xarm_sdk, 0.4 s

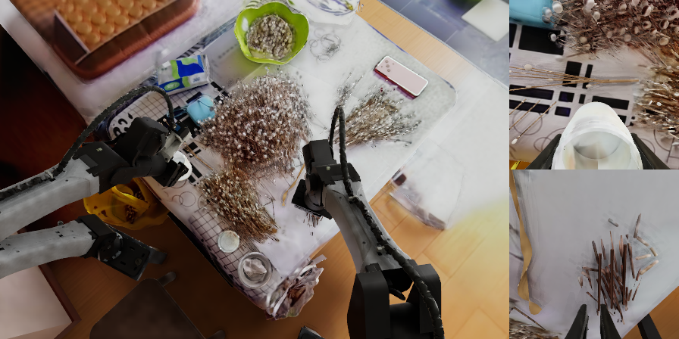R 313 -108 32, 2 1 -100, 4 -100 -1, 14. L 256 252 71, 44 -10 -89, -23 -97 0, 62. Camera 95 -54 786, 31 15 -94, 43 -90 0
right.set_servo_cartesian([313.2, -108.4, 31.7, -179.2, -1.4, 2.1])
right.set_gripper_position(127)
left.set_servo_cartesian([255.9, 251.6, 70.8, -179.8, -26.7, -13.1])
left.set_gripper_position(564)

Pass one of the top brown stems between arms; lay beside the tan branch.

right.set_servo_cartesian([309.7, -111.9, 15.6, -180.5, 0.5, 2.1])
right.set_gripper_position(118)
left.set_servo_cartesian([256.1, 251.5, 71.1, -179.8, -26.8, -13.2])
left.set_gripper_position(501)
